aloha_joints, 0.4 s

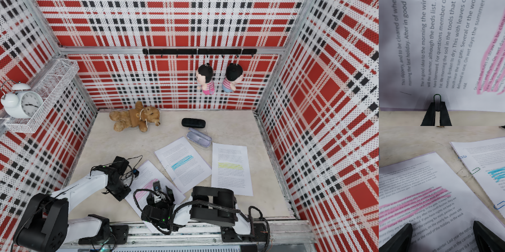R joints 82 118 51 18 52 43, 183 85 15, 83 29 -48, 33 -94 -1, 79. L joints -15 74 34 -49 0 23, 170 260 18, 0 1 -100, -61 -79 0, 7. Camera -112 -52 899, 63 -2 -78, -2 -100 1
[-0.262, 1.298, 0.589, -0.852, -0.005, 0.398, 0.07, 1.436, 2.061, 0.891, 0.309, 0.916, 0.750, 0.86]

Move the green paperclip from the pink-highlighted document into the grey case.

[-0.265, 1.295, 0.592, -0.860, -0.001, 0.395, 0.00, 1.436, 2.101, 0.877, 0.364, 0.910, 0.737, 0.85]
